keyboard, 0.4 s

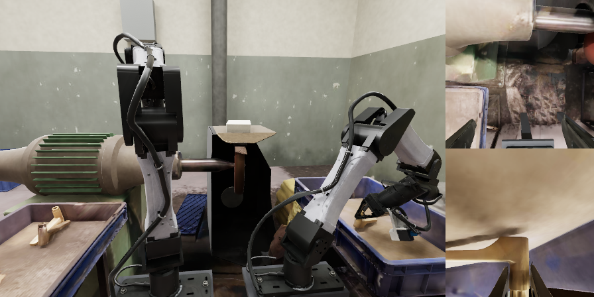R 455 380 654, -45 78 43, -84 -21 -50, 21. L -197 122 670, -3 89 45, 100 -1 8, 92. Camera 787, 0 23 97, 100 0 0

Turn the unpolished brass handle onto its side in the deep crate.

R> a3 f16 s3 k1 j1 x21
